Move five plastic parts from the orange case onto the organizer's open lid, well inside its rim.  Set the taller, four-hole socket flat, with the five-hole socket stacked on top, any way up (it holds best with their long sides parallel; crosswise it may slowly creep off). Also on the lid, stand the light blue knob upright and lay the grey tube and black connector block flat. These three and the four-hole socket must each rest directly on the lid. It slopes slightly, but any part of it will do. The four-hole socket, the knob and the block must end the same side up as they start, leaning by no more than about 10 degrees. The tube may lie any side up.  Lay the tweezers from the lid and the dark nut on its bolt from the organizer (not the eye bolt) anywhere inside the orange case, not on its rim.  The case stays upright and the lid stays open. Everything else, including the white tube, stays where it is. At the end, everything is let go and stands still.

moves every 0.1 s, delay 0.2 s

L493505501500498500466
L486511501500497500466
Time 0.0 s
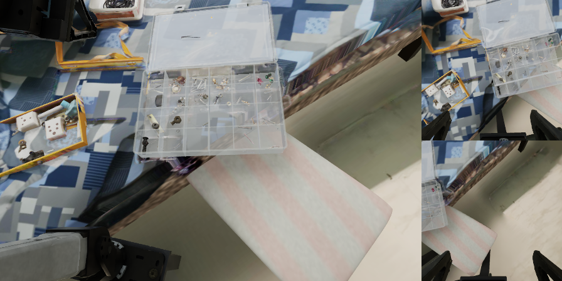C565 R578561292510586550597502477093 L450561326506590543598503481094

L475518501500494500483
L469520502501493500500
L469517502503494499500
L470516504504495499500
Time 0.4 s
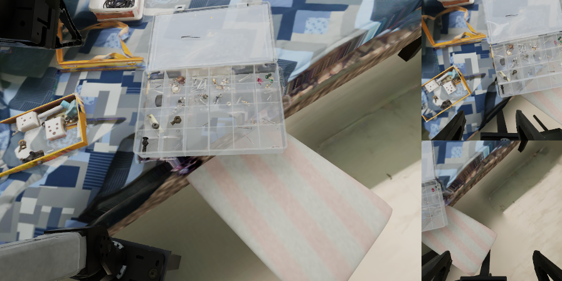C565 R578561292510586550597502477093 L444567327503592540599503487060

L470516505505496499500
L469517505505495500500
L480509504505498500500
L480508505506498500500
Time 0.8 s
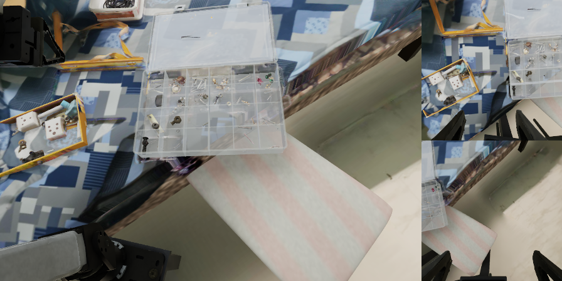C565 R578561292510586550597502477093 L432576327499592539600502497060

L477511506505497500500
L469518505504495499500
L478512505504497499500
L478514507503497499500
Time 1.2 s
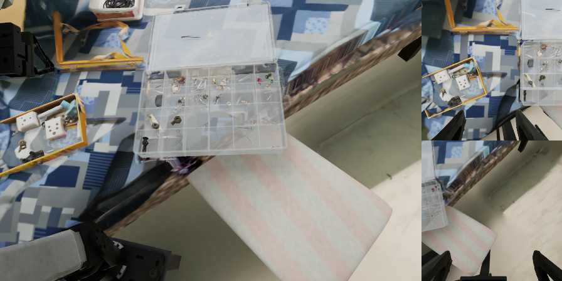C565 R578561292510586550597502477093 L423582328496592540600503504060

L476518508503497499500
L468524507502495499500
L477518506501497499500
L477517507502497499500
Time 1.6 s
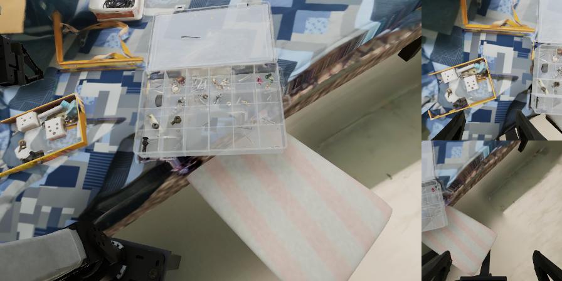C565 R578561292510586550597502477093 L414588329493591541599503512060

L475518508503497500500
L469523506502496499500
L468528506501495499500
L468528507502496499500
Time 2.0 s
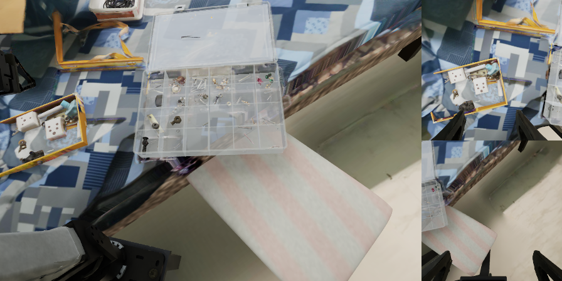C565 R578561292510586550597502477093 L405594330490591540598503518060

L474523507503497500500
L474524507503496500500
L474526508503495500500
L480521506503496499500
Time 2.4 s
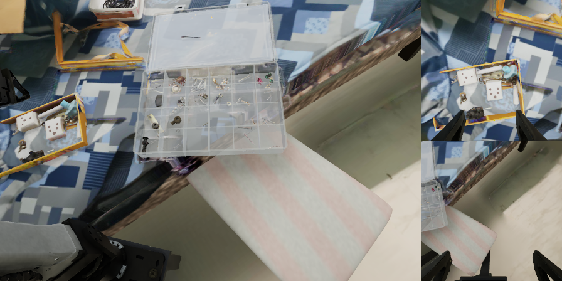C565 R578561292510586550597502477093 L396603330488592538597502525060

L481523505502495499500
L481523505502494500500
L485518505502495499500
L487521503502494499500
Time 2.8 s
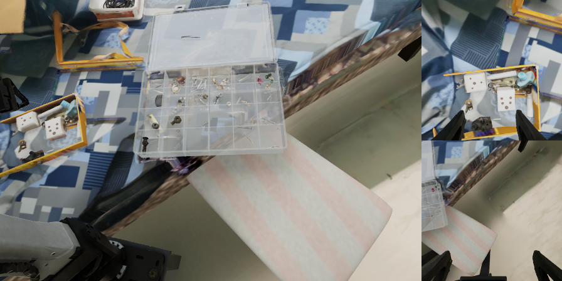C565 R578561292510586550597502477093 L388612331485591538595503530060

L488519502502493499500
L490517502501493499500
L490517501500493499500
L491516500500494500500
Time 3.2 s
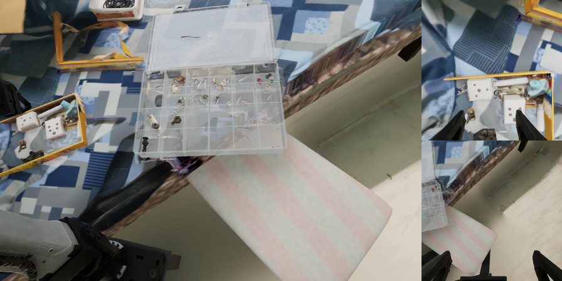C565 R578561292510586550597502477093 L385618332484591538594502534060

L493515499500494500500
L494512499500495499500
L495511499500495499500
L495511499500495499500
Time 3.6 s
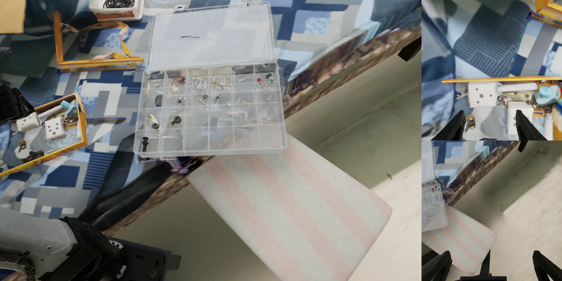C565 R578561292510586550597502477093 L383622333482591537592502538060

L496512498500495499500
L497511497500495499500
L498509497499496499500
L498508498499496499500
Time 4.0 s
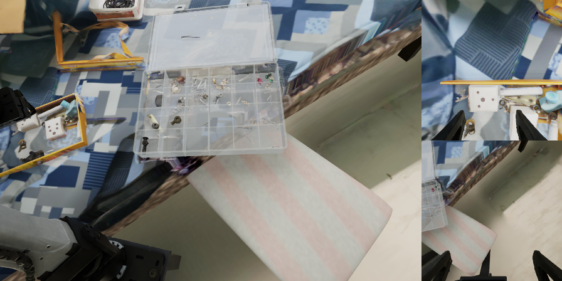C565 R578561292510586550597502477093 L382624333481591537591502541060

L498507499499497499500
L499506498
L500506498
L500505498
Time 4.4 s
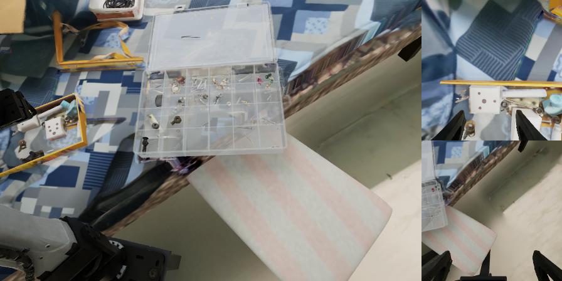C565 R578561292510586550597502477093 L381626333480591537590502543060

L500505498
L500505498
L500505498
L500505498
L500504498
L500502498
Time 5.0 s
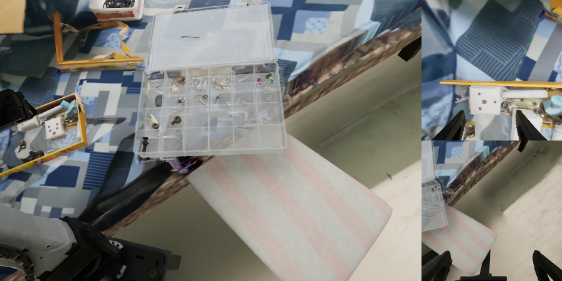C565 R578561292510586550597502477093 L381626333480591537590502543060

hold
hold
L498506497500501500500
L496511496
L496511496500502500500
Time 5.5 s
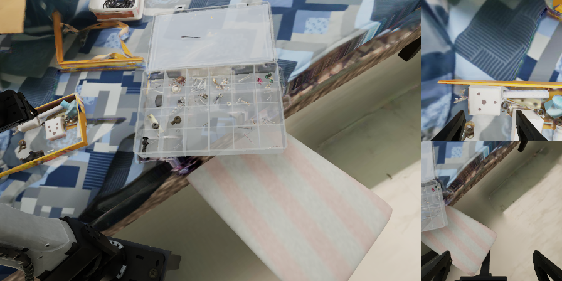C565 R578561292510586550597502477093 L381627333481591536590502544060

L498512498
L499509501501503501500
L499509502502503501500
L499507502501503500500
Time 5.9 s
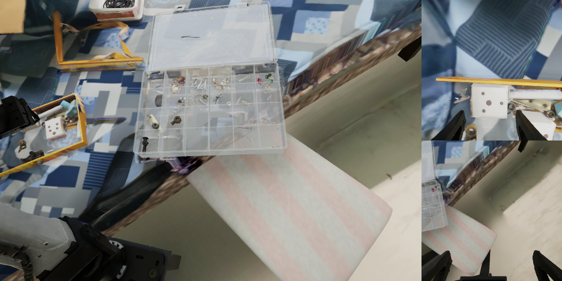C565 R578561292510586550597502477093 L380631331481592535589502545060

L499506502501503500500
L500506502501503500500
L501506502502503500500
L501506502502503500500
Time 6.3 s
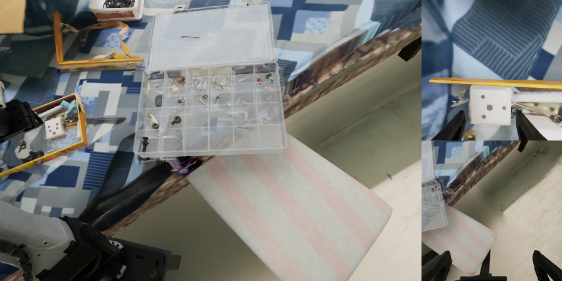C565 R578561292510586550597502477093 L380633331481592535590502544060

L501505502501503500500
L501503503501503500500
L501501502501503500500
L502500502501503500500
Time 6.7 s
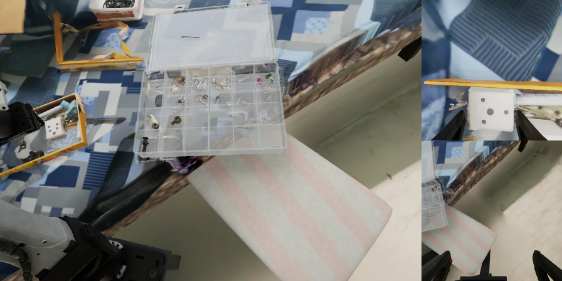C565 R578561292510586550597502477093 L380635331480592535590502544060

L502500502
L502500502
L502500501
L502500501
L502501501
L502500501
L502500501
L502500501
L503501501
L502500501
L502500501
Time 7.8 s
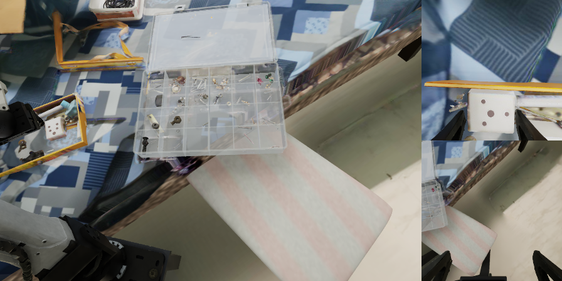C565 R578561292510586550597502477093 L380635331480591535590503544060

L502500502
L502500502
L502500501
L502500501
L502500501
L502500501
L502500501
L502500501
hold
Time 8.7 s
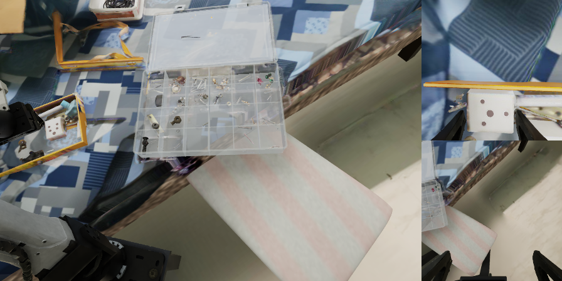C565 R578561292510586550597502477093 L380635331480591535590503543060

hold
hold
hold
L500501500500500500495
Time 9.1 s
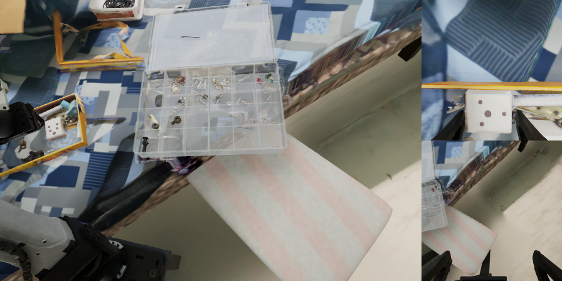C565 R578561292510586550597502477093 L380635332481591536591502542060

L500500500500500500495
L500500500500499500491
L500500500500499500491
L500500500500499500491
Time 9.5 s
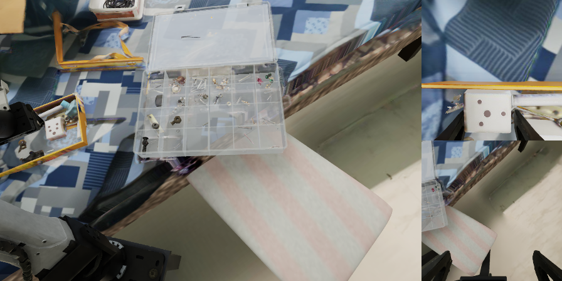C565 R578561292510586550597502477093 L380635331482591536591502542054

L499500500500500500491
L499500500501499500491
L499500501500499500491
L500500501500500500491
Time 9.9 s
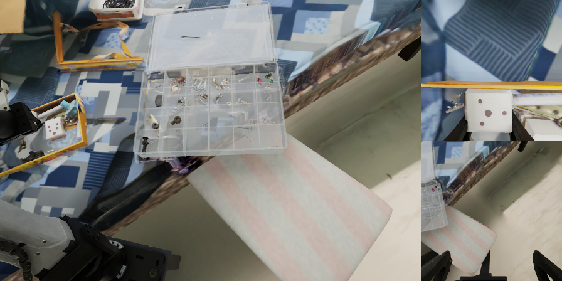C565 R578561292510586550597502477093 L381635331482591536591502542043

L500500501500500500495
L500500501500500500495
L499490499500500500495
L499481498500500500506
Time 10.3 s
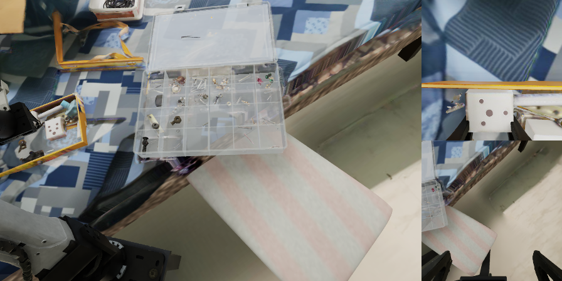C565 R578561292510586550597502477093 L380635331482591536591502542039

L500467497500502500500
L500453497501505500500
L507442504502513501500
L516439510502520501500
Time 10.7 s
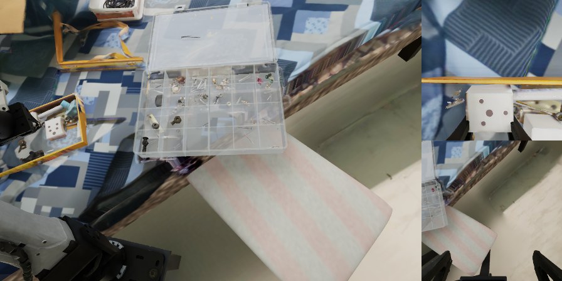C565 R578561292510586550597502477093 L381634330484592535591501541039

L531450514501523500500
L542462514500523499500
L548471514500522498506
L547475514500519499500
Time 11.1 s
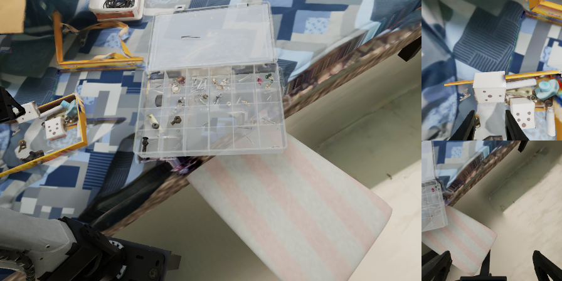C565 R578561292510586550597502477093 L384620333488591539596501527036

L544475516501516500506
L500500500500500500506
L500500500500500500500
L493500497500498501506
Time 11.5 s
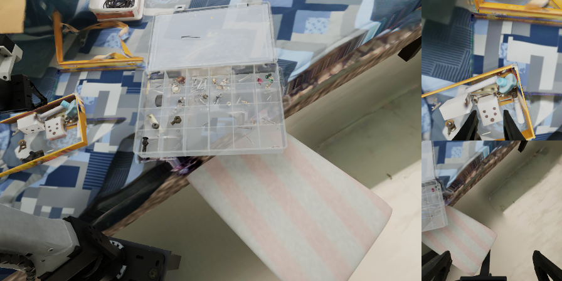C565 R578561292510586550597502477093 L399617337499593538600498508031

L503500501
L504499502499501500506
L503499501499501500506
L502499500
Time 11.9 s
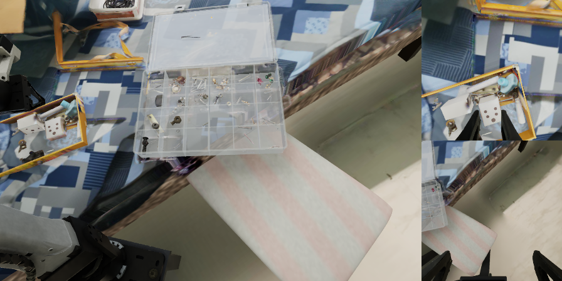C565 R578561292510586550597502477093 L397617336498592538600498510026

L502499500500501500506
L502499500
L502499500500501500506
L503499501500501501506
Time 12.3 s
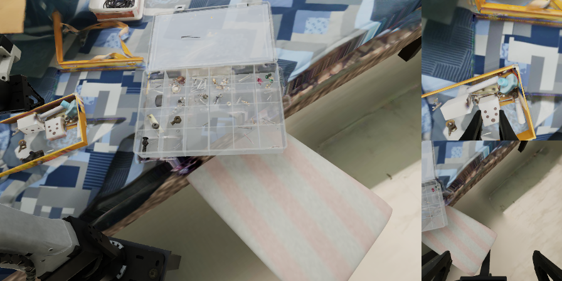C565 R578561292510586550597502477093 L397617336498592538600498510021

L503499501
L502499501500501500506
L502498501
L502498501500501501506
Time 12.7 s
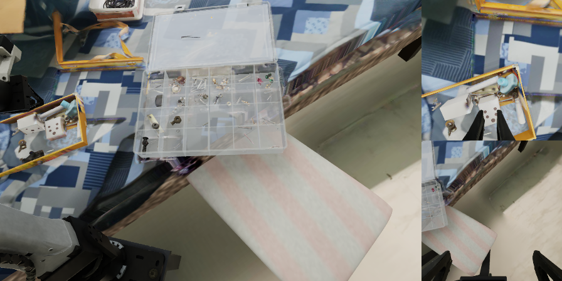C565 R578561292510586550597502477093 L397617336498592538600498509017

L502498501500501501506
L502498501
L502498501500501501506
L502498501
